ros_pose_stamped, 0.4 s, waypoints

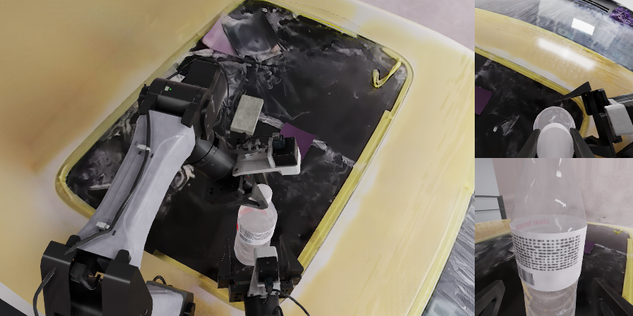R 185 387 101, 26 95 15, 97 -25 -5, 92. L 196 400 232, 58 -24 -78, -45 -89 -6, 30. Camera 5 -6 886, 22 58 -78, 94 -35 0
right_pose: {position: {x: 0.1854, y: 0.3872, z: 0.1014}, orientation: {x: -0.527, y: -0.384, z: -0.591, w: 0.475}}
right_gripper: {position: 0.0920}
left_pose: {position: {x: 0.1962, y: 0.4000, z: 0.2324}, orientation: {x: 0.915, y: -0.230, z: 0.327, w: 0.049}}
left_gripper: {position: 0.0305}

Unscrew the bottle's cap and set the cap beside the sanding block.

right_pose: {position: {x: 0.1973, y: 0.4176, z: 0.0858}, orientation: {x: -0.547, y: -0.392, z: -0.577, w: 0.462}}
left_pose: {position: {x: 0.1980, y: 0.4034, z: 0.2265}, orientation: {x: 0.915, y: -0.233, z: 0.328, w: 0.036}}
left_gripper: {position: 0.0119}
